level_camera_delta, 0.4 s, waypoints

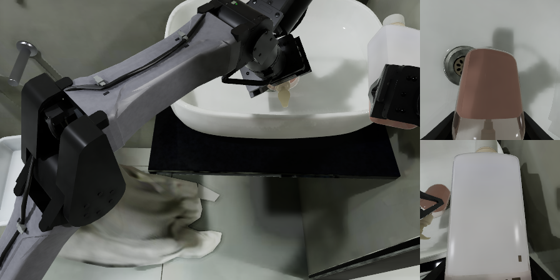R 271 347 271, 9 72 68, 98 7 -20, 69. L 133 448 398, 43 81 39, 86 -50 9, 68. Camera 554, -2 87 49, 100 2 0

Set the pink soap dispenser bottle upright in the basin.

R485510505489477493490 L450400430442501454490
